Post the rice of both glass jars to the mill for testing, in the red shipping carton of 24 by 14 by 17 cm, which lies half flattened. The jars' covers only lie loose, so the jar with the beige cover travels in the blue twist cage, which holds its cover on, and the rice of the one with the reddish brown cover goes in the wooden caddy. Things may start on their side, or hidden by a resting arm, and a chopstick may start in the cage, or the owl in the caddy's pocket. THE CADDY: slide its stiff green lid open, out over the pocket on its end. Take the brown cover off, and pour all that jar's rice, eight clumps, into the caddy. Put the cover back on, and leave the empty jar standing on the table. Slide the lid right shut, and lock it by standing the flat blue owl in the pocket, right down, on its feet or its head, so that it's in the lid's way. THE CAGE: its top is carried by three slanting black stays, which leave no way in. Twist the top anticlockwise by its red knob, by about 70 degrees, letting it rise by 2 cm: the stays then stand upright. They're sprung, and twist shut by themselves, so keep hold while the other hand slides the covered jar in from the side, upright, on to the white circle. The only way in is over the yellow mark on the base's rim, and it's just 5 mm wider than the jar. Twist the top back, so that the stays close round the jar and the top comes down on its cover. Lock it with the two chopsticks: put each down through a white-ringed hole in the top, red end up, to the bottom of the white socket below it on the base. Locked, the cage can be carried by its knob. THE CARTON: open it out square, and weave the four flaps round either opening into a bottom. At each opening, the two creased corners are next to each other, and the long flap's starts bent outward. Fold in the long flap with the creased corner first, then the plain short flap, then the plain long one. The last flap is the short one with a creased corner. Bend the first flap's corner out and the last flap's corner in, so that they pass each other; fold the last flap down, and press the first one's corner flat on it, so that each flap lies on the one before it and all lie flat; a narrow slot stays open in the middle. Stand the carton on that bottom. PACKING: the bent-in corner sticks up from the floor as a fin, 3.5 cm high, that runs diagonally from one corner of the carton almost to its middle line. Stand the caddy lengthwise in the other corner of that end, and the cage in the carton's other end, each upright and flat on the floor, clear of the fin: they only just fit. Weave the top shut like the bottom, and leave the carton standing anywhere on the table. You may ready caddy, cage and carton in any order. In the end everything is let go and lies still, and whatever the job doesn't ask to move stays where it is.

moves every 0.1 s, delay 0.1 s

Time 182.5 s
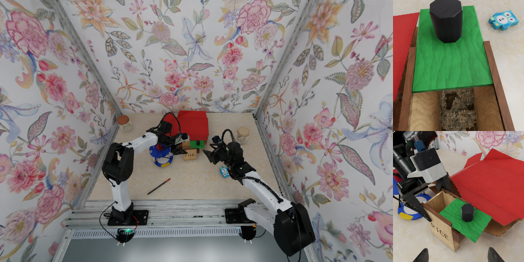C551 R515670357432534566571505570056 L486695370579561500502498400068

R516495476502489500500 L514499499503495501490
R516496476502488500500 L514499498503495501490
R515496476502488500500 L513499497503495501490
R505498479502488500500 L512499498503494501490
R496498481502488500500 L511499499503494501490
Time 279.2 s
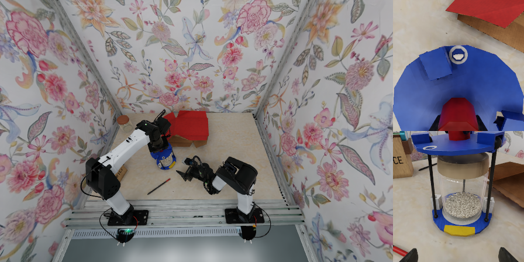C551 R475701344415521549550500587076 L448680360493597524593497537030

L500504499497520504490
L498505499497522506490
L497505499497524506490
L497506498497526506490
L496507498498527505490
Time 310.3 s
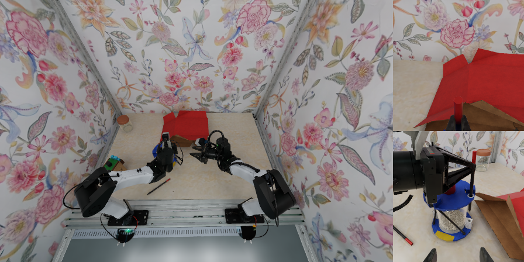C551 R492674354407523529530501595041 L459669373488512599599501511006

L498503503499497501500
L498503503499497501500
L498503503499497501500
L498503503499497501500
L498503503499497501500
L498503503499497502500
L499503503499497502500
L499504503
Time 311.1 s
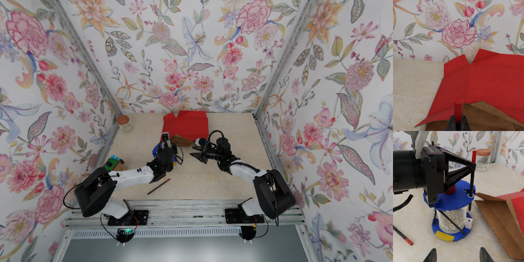C551 R492674354407523529530501595041 L459669373487513598599501513006

L499504503
L499504503
L499503503
L499503503
L500506502
L502509501
L501514501
L501516501
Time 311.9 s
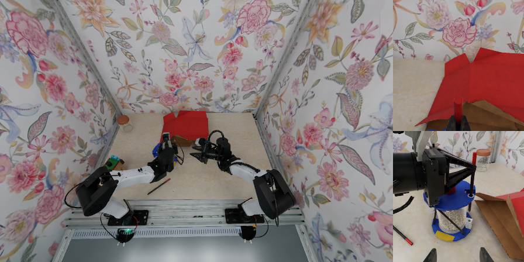C551 R492674354407523529530501595041 L459670373486513598599502514006

L500516501
L499518500
L499519500
L499518500
L499517500
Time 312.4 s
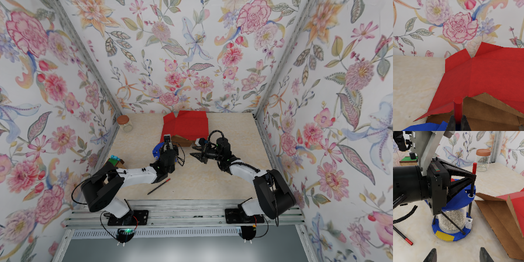C551 R492674354407523529530501595041 L459675373485513598599503514006

L499516500
L499515500
L499514500
L499514500
L500516500
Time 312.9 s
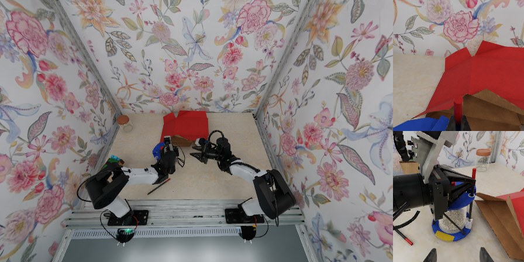C551 R492674354407523529530501595041 L459677373485512598599501515006

L500516500
L500517500497502502500
L501518499497502503500
L501518499497502503500
L501518500496502503500
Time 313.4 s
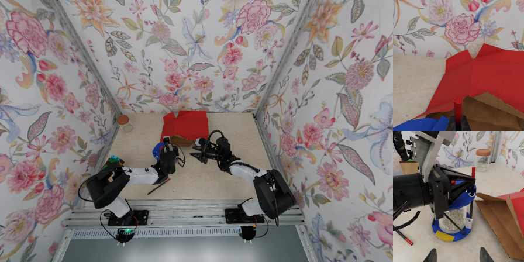C551 R492674354407523529530501595041 L459677373484510598599499516006

L501518500496502503500
L501518500496502504500
L501518500496502504500
L501518500496502504500
L501518500496502504500
L501518500496502503500
L501518500496502503500
L501518499495502504500
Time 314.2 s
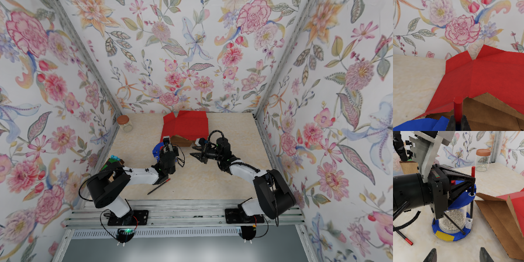C551 R492674354407523529530501595041 L458676373484509598599498517006

L502518499495502504500
L502518499495502504500
L501512500495502504500
L500505500495501504500
L500499500494501503500
L500493500494501503500
L501490500496500501500
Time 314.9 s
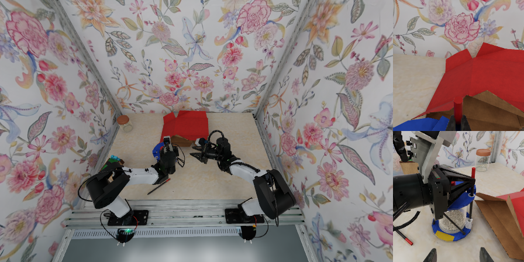C551 R492674354407523529530501595041 L459677373484511598599501516006

L503488501
L504485502
L503483503501498497500
L502483502501498496500
L501483502502498496500
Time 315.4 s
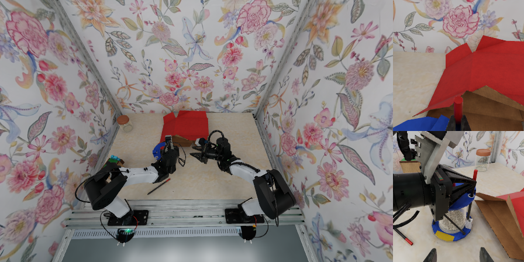C551 R492674354407523529530501595041 L460678374484516597599505515006

L501484501503498496500
L501483500504499496500
L501483500504499496500
L501483501504499496500
L501483501504499496500
L501483501504499496500
L501483500504499496500
L501483501504499496500
L501484501504499496500
L501484501503499496500
L501484501503499496500
L501483501504499496500
L500484501504499496500
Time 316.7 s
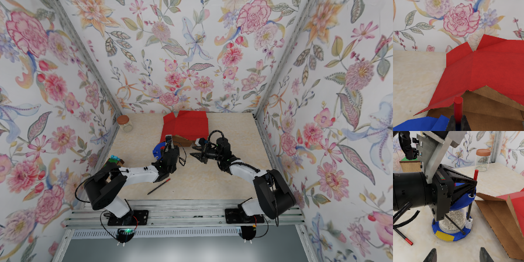C551 R492674354407523529530501595041 L460678374483517597599505516006

L500484500504499496500
L500484501504499495500
L500484501505499494500
L500485501506499493500
L500486501506499493500
L500488501506499493500
L500491500504499495500
L500494500503500496500
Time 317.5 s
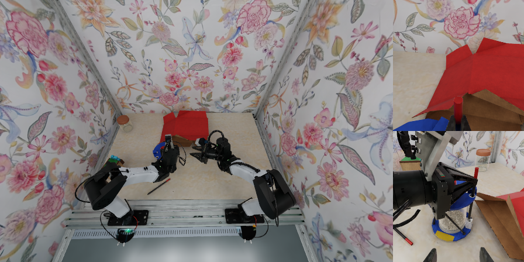C551 R492674354407523529530501595041 L460677374483516597599503517006

L500497500502500497500
L500498500502500498500
L500499500
hold
hold
hold
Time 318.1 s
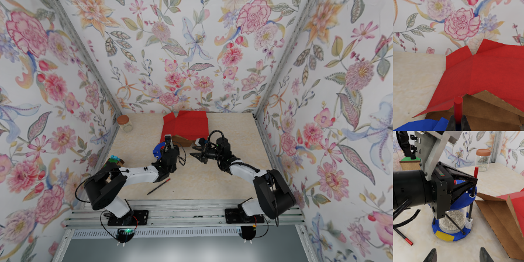C551 R492674354407523529530501595041 L460676374483515597599502517006

hold
hold
hold
hold
hold
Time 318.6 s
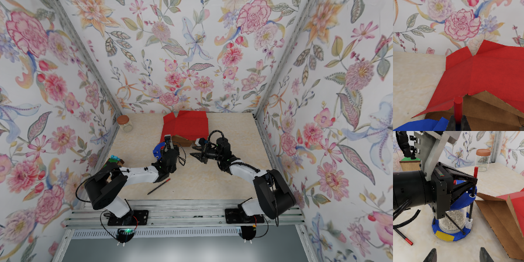C551 R492674354407523529530501595041 L459676374483514598599501517006

L501502500499500500500
L501506501498500501500
L502508501
L502510501497500502500
L502510501498501502500
L502511501497501503500
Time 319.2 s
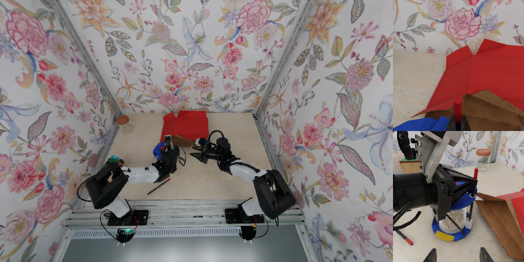C551 R492674354407523529530501595041 L459677374482514597598501518006

L502512501497501503500
L502512501496501503500
L502511500496501503500
L502510500496502503500
L502510500496502503500
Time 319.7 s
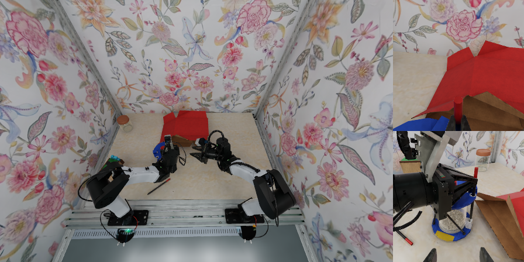C551 R492674354407523529530501595041 L459677374481513597598501519006

L502510500496502503500
L502510500496502503500
L502510500496502503500
L502510500496502503500
L502510500496502503500
L502510500496502503500
L502509500496502503500
L502509500497502502500
L502509500497502502500
L502509500497502502500
L503509500497502502500
L503509499497502502500
L503509500497502502500
L502509500497502502500
L502510500496502502500
L502510500494502502500
L502510500493502502500
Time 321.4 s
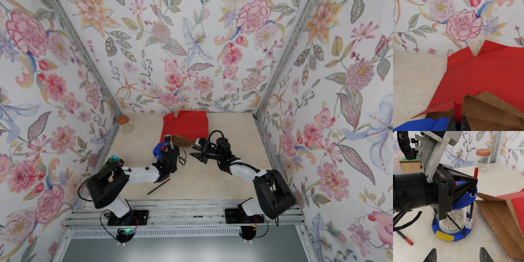C551 R492674354407523529530501595041 L459677374481514597598501519006

L502510500493502501500
L502510500493502500500
L503509500494502500500
L503508500494503500500
L503507500495503500500
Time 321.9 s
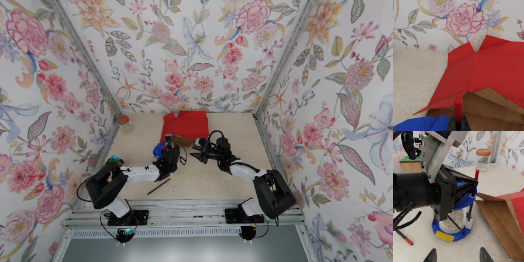C551 R492674354407523529530501595041 L460678375481518596598503519006

L503506500495503500500
L503505500496503499500
L503505499496503500500
L503505499497503500500
L503505499497503500500
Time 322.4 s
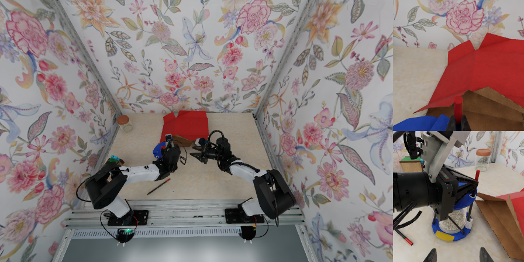C551 R492674354407523529530501595041 L460678375480520596598503519006

L503505499497503500500
L503505499497503500500
L503505499497503500500
L503505499497503500500
L503505499497503500500
L503505499497503500500
L503505499497503500500
L502504499
L501504499
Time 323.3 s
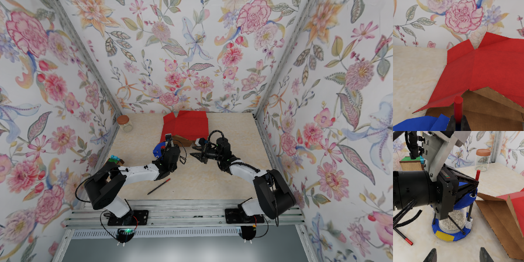C551 R492674354407523529530501595041 L459678375482521596598503518006

L501504499
L501504499
L501503499
L501503499
L501504499
L501504499
L501504499
L501504499
L501503499499501500514
L501501499499501500505
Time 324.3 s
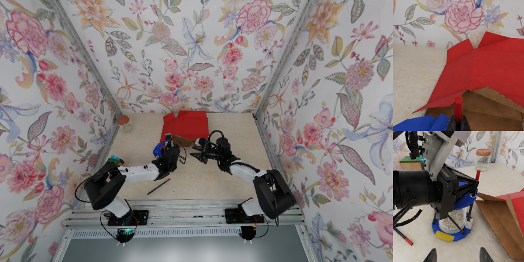C551 R492674354407523529530501595041 L460679375482521596598503517007

hold
L497496500
L497496500502498501500
L497496500502498501500
L497496500502498501500
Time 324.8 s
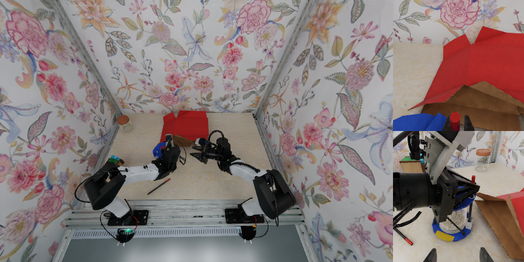C551 R492674354407523529530501595041 L460680375485524596599503515011

L497494500502498501505
L497492500502498501505
L496488500502498502510
L495484500502497502508
L495477496503496501508
L494469492504495501505
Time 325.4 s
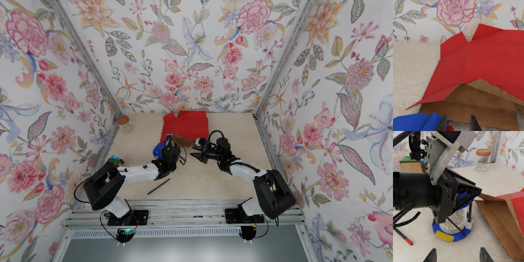C551 R492674354407523529530501595041 L462681375487526596599504512022

L495457487505494500507
L495445484507494499505
L494438485509493497507
L490439487510491497505
L487453492509490498500
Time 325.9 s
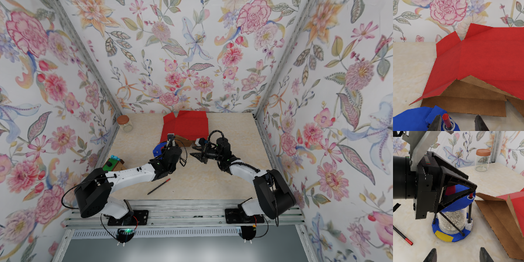C551 R492674354407523529530501595041 L464673369491530595600506507033

L486464497509490499500
L486471500509490499500
L487470501510490498500
L488468502511490497500
L489468502511490496500
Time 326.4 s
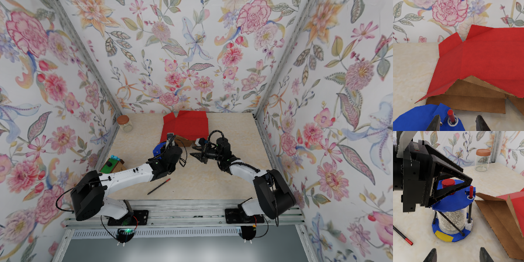C551 R492674354407523529530501595041 L464671367490532594599508508034

L490467503512491496500
L490467503512491496500
L490466503512491496500
L490466503512491496500
L490466503512491496500
L490466503512491496500
L490466503512491496500
L491467503511492495500
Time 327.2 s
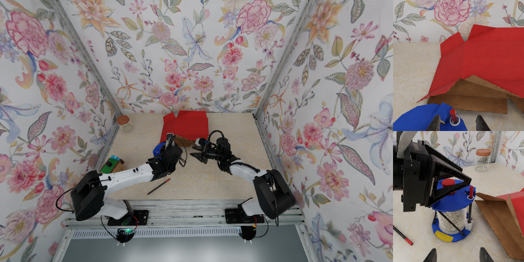C551 R492674354407523529530501595041 L463670367489531594599508509034

L492472502510493496500
L493480502507494497500
L494489501505495499500
L495491501504496500500
L495491501504496499500
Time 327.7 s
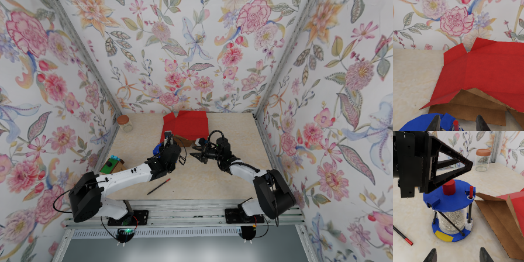C551 R492674354407523529530501595041 L462665367487526596599504513034

L496492501504496499500
L496492501504496499500
L496492501504496499500
L495492501504496499500
L495492501504496499500
L495492501504496500500
L495493501503496500500
L495493501503496500500
L495493501503496500500
L495493501503496500500
L495493501503496500500
L495494501503496500500
L495494501503496500500
L496494501503497499500
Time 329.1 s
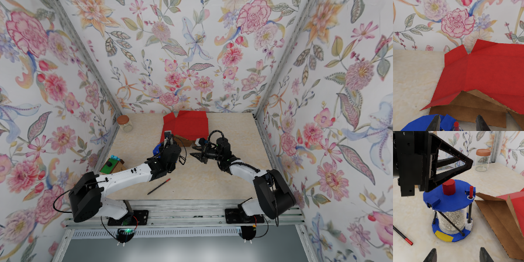C551 R492674354407523529530501595041 L462664367486525596599504514034

L497495501503497499500
L497495501503497499500
L497495501502497500500
L498496501502498500500
L498496501502498500500
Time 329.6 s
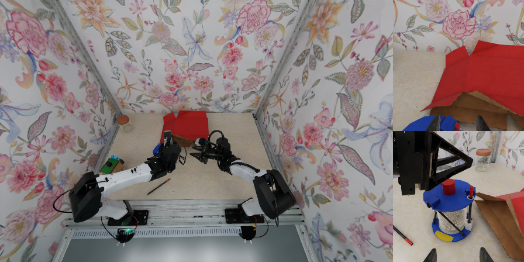C551 R492674354407523529530501595041 L462664367485524596599504515034

L497497500
L498497500
L504502494498503503500
L511508488494509506500
L520516477487518512500
L525524469482525517500
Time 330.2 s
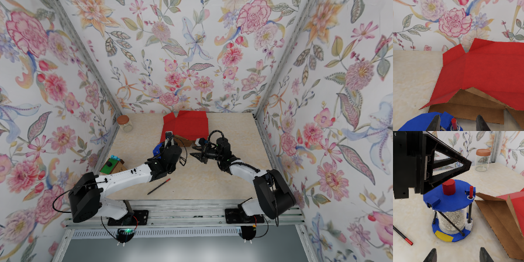C551 R492674354407523529530501595041 L464664365489527596599507509034

L522530463477529522500
L517533460475531524500
L507536458473530526500
L500538456471530526500
L492541455469528527506
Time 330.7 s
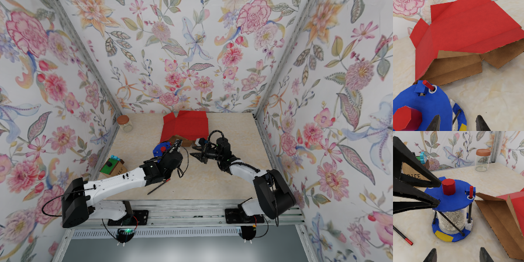C551 R492674354407523529530501595041 L472673352513552585592526470034

L485543454467527527506
L477545455464524526500
L471547455461521525500
L466549460458515523500
L464554462456512522500
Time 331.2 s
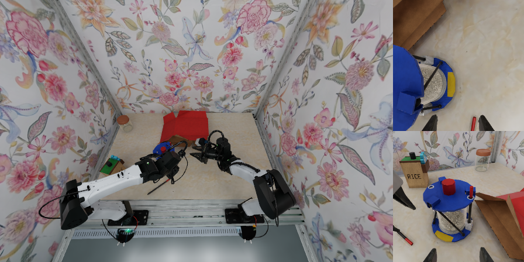C551 R492674354407523529530501595041 L468685337515584552569529434039

L466553468457507518500
L469547472460503514500
L477535478468500510500
L483526482474500507500
L489515485483500504500
